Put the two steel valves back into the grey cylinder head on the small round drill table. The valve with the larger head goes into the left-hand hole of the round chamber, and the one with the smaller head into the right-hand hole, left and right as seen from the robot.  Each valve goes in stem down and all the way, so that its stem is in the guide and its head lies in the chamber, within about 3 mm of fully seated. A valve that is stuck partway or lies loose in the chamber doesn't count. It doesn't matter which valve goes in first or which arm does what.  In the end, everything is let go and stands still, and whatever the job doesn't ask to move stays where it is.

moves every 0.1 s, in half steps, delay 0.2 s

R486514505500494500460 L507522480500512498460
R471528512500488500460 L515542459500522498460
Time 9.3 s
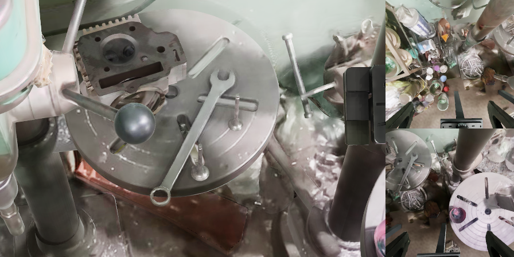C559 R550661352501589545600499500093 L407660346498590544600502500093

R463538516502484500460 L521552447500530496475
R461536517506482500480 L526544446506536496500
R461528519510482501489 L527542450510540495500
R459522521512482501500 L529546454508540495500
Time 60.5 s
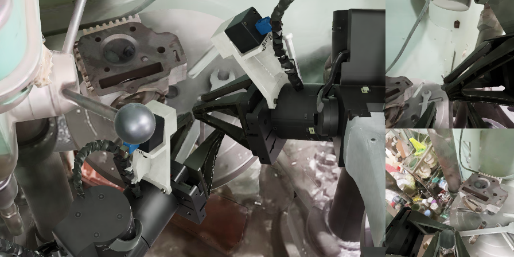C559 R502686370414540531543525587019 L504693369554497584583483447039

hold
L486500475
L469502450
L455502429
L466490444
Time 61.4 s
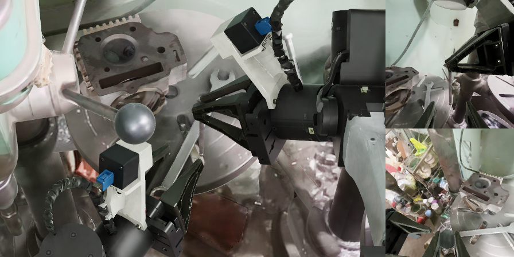C559 R501686370414541530543525587019 L498693359554498584583483446039

R471490574540498467490
R471490578542498465490
R467494580542498465490
R463496580542498465490
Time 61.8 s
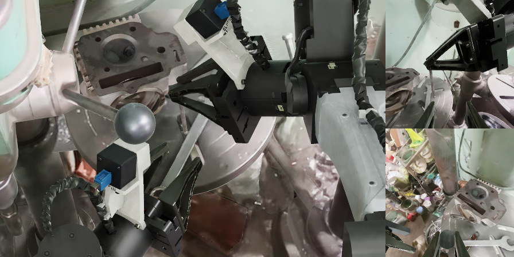C559 R495686377417547531540511591019 L497693359553497584583483447039

R455498581540500469490
R449498581538500470490
R463496568532502476490
R462494564529504480490
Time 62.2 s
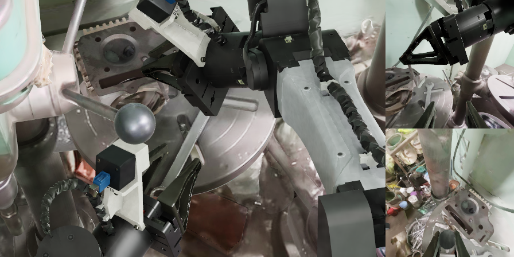C559 R488687385422553534537495593019 L497693359553497584583483447040

R462492560529504482490
R458490561527504484490
R469488550525502488490
R477488545523504489490
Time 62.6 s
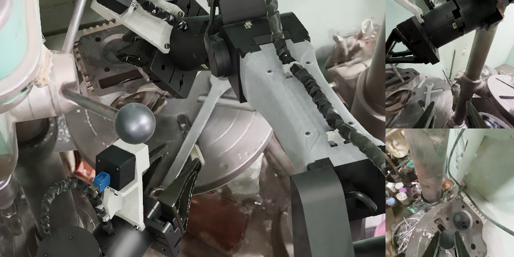C559 R479689393427557538535483592019 L497693359553497584583483447040

R481486543521504489490
R479486543521504491490
R475486538519502491490
R480488533518502493490
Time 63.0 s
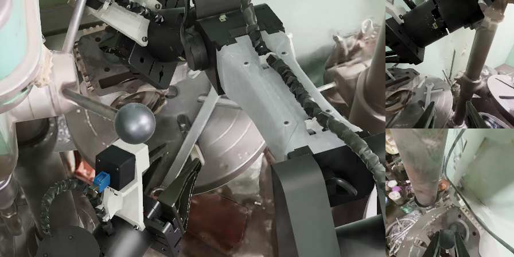C559 R475690396429558540534478592019 L497693359553497584583483447040

R484486533516502493490
R486486531516502493490
R484484533516502493490
R486486527516502493490
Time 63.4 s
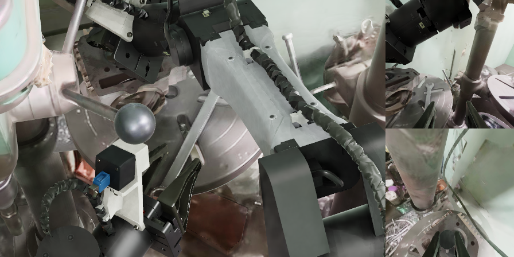C559 R471690399430558541532474591019 L497693359553497584583483447040

R490488523514502495490
R497490520512504495490
R499488520512504497490
R499488520512504497490
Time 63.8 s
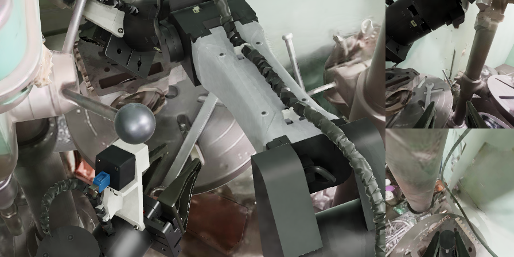C559 R469690401431559542532472591019 L497693359553497584583483447040

R499486520512502497490
R497486518510502497490
R497488514508500499490
R497492508506500498490
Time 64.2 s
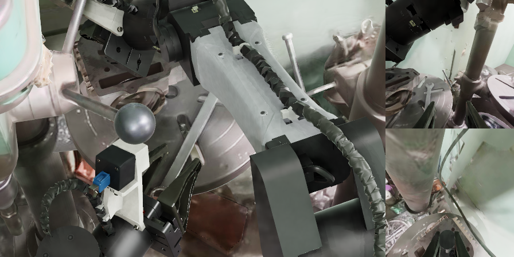C559 R469690402432559544532470590019 L497693359553497584583483447040

hold
hold
hold
hold
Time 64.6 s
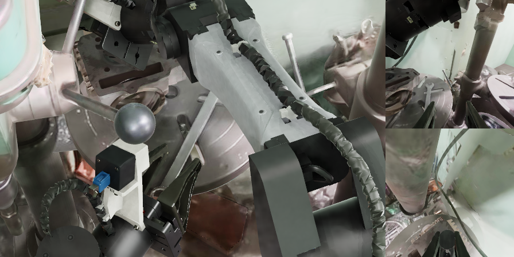C559 R469689403433558546532467589019 L497693359553497584583483447040

R506502500
R512504501
R516506503
R514510503
R514516501
R516522501
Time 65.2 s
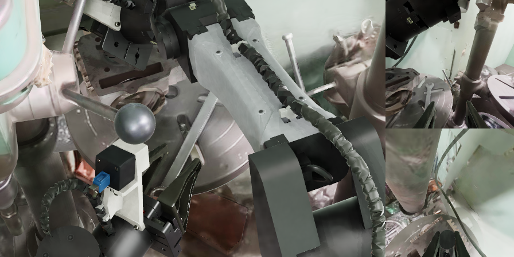C559 R469689403433558546531466589019 L497693359553497584583483447040

R518526501
R516532497
R516534497494500502490
R514534495494500504490
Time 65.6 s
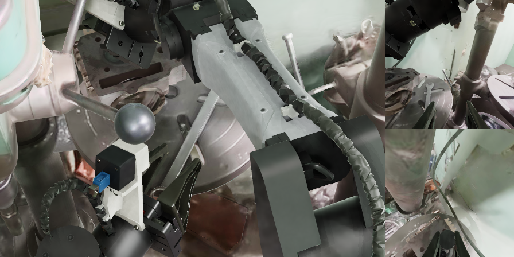C559 R470689405433557548532464588019 L497693359553497584583483447040

R514532497494498504490
R514530497494500504490
R514530497494502504490
R512530495494502502490
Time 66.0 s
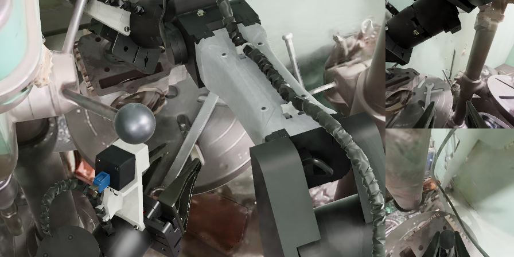C559 R472693405433557548532465588019 L497693359553497584583483447040

R512530497494502502490
R514530499494504502490
R516534497494504502490
R518536497494504502490
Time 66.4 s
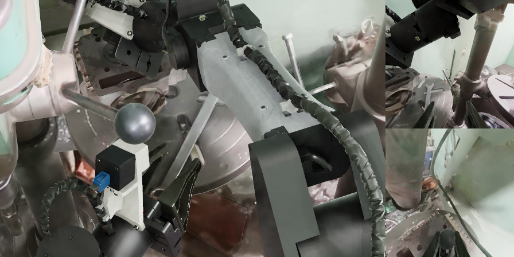C559 R472695405433557548533465588018 L497693359553497584583483447040

R518534499494504502490
R518534501494504502490
R520536501494504502490
R522542501494504502490
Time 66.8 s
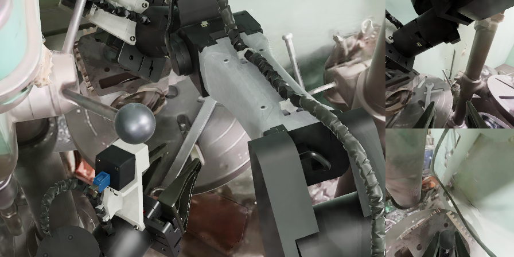C559 R473697405433557548533465588018 L497693359553497584583483447040

R522548503494506500490
R522552503494506500490
R524558504492506497490
R500500500500500500490
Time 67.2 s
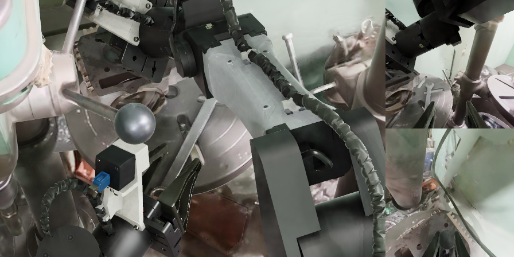C559 R473697405431555547533465588018 L497693359553497584583483447040

hold
hold
R508502505
R508500503
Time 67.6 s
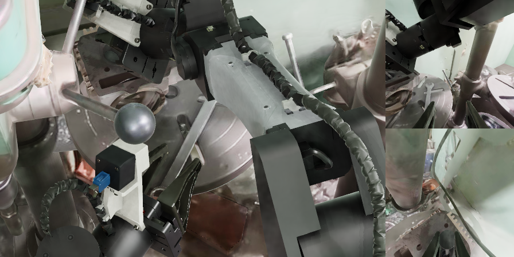C559 R473697405430554547532465588018 L497693359553497584583483447040

R506498500496504500490
R504496496494504500490
R502494494492504499490
R502496494492504501490
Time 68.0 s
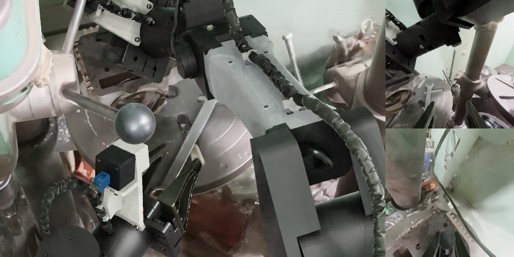C559 R473697406431555548533465588018 L497693359553497584583483447040

R503496492492504501490
R503498492494502502490
R503498492494502502490
R503498492494502502490
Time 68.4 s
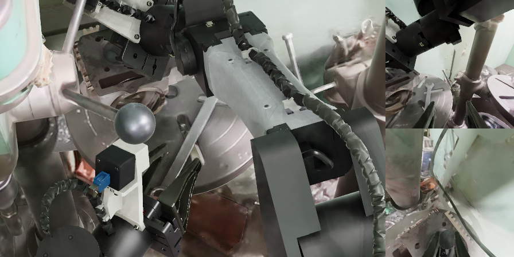C559 R473696406432555548534465588018 L497693359553497584583483447040

R503498492494502502490
R502498494
R500494494
R498492496
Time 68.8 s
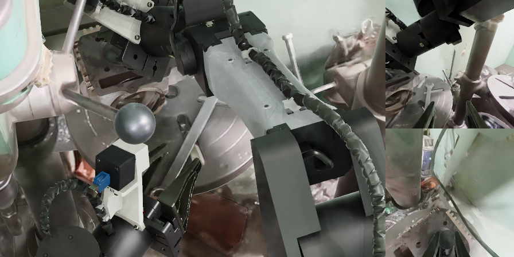C559 R474697406432556548534467588018 L497693359553497584583483447040

R498492498
R498490498
R500490500
R498490498
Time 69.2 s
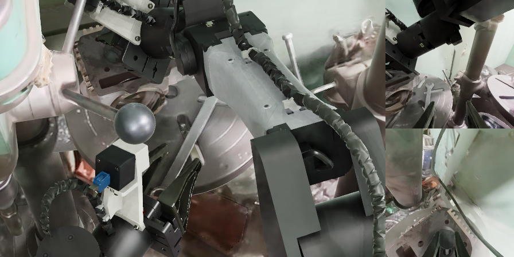C559 R474698405433557547535469588018 L497693359553497584583483447040

R498490498
R498490498
R498492498
R500492500
R498492498
R498492498
R498494498
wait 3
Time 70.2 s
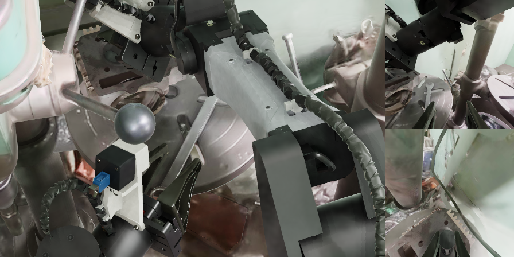C559 R474696405432556547535468588018 L497693359553497584583483447040

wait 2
R502502502
R506500504
R504506504
R502512502498500500490
R500516502
R500518502
R502520502
R506524502
R512528501
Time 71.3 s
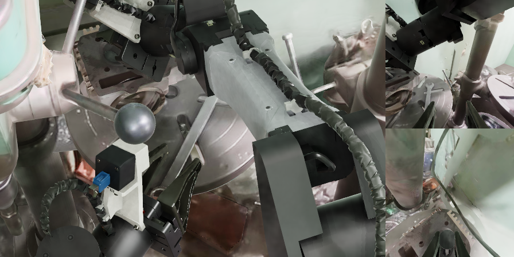C559 R474696405432556547535468588018 L497693359553497584583483447040

R512530501498500500490
R514532503
R514532505
R514534505
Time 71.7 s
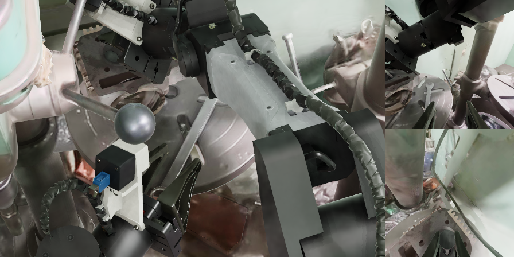C559 R474697405431556547535468588018 L497693359553497584583483447040

R512534505
R514538507
R516542507
R517548509
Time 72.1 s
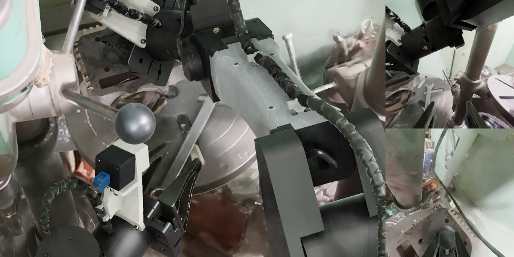C559 R475698405430554547535468588018 L497693359553497584583483447040

R517550509498502494490
R519554511496502494490
R521558513496504494490
R523564514496504494490
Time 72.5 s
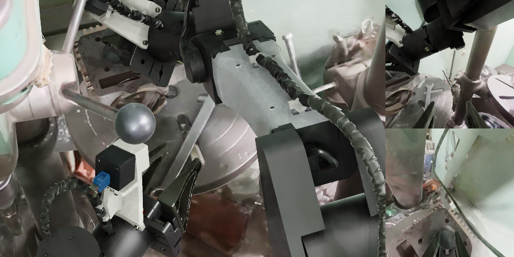C559 R475698405429553547534468588018 L497693359553497584583483447040

R523564514497504492490
R521562513495504492490
R521558513495506492490
R521556513493506491490
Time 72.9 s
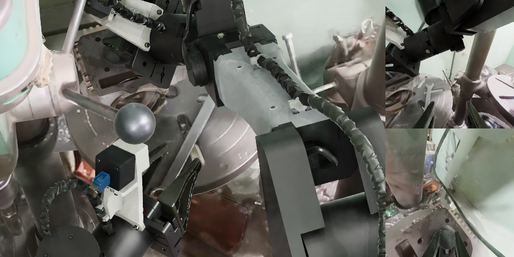C559 R475699405428552547534467588018 L497693359553497584583483447040

R521556513493506491490
R521556513493506491490
R519548511495506492490
R512526505498504494490
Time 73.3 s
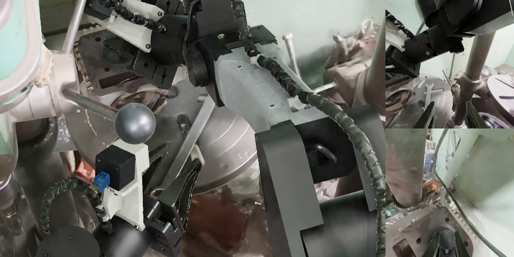C559 R476701405429553546534468588018 L497693359553497584583483447040

R500500500500500500490
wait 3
R502500500500500500514
R502500502500500500514
R502502500500500500512
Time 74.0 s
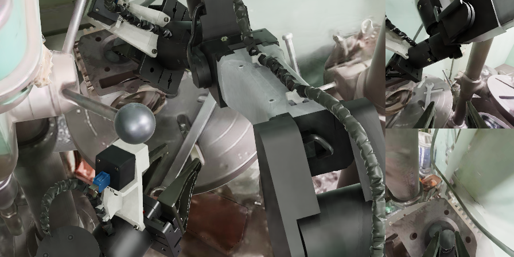C559 R477705406430555546534469589019 L497693359553497584583483447040

R496506494
R494506494
R496506494
R496506494
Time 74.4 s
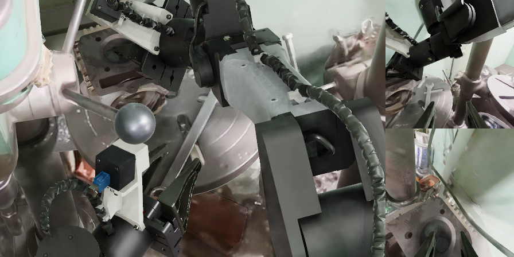C559 R478704408431554548535467588031 L497693359553497584583483447040

R496506494
R487482487
R477460482
R477438476
R478414470
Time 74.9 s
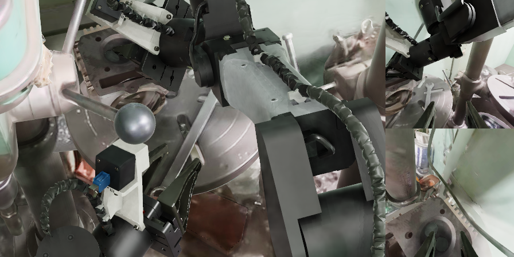C559 R478704407431554548535468588031 L497693359553497584583483447040

R482416475
R489418487508502505500
R494428502510504505500
R496438506512504507500
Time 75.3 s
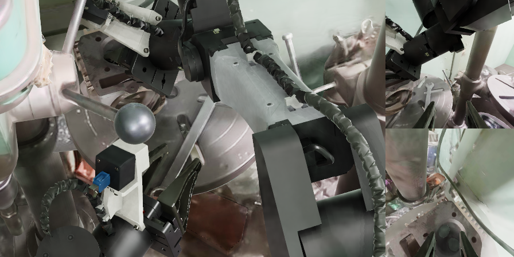C559 R476702403432559543533472590031 L497693359553497584583483447040

R494438506512502507500
R494438506514502507500
R494442506514502507500
R494454506512500505500
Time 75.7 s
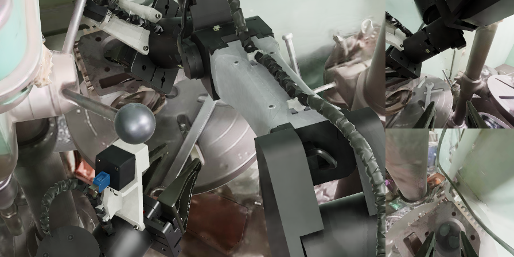C559 R476701403433560544534472590031 L497693359553497584583483447040

R495472508508500505500
R497492508
R500504502
R500508500
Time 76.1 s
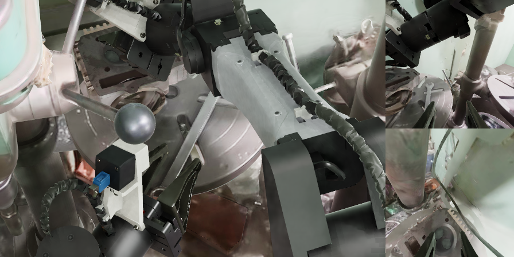C559 R475693403431555547535468588031 L497693359553497584583483447040

R500508500
R500510500
R500510498
R500510498
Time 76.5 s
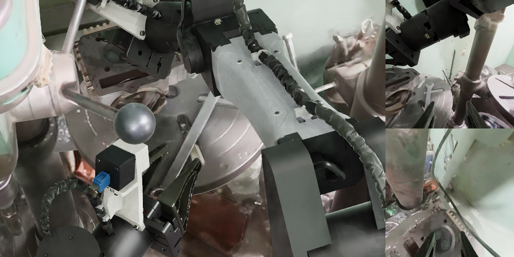C559 R475692404431554548535467588031 L497693359553497584583483447040

R500510498
R500510498
R500510498
R500510498
R500510498
R500510498
R500510498
R500508498
R500508500
R500506500
R500506500
R500506500
R500506500
R500504500
hold
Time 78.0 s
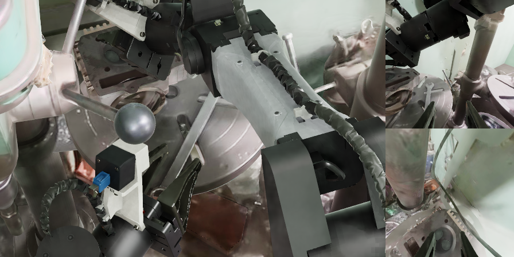C559 R475693404431555547535468588031 L497693359553497584583483447040

hold
hold
hold
hold
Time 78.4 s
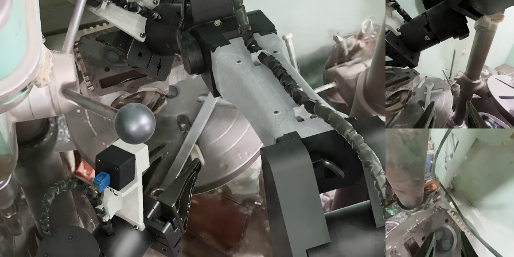C559 R475693404431555547535468588031 L497693359553497584583483447040

hold
hold
hold
hold
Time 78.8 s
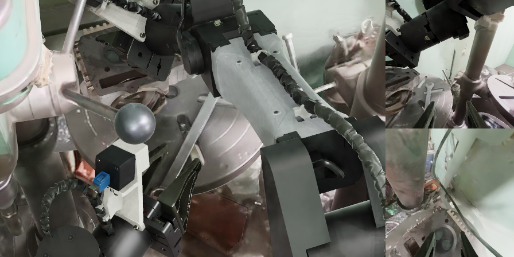C559 R475693404431555547535468588031 L497693359553497584583483447040

done
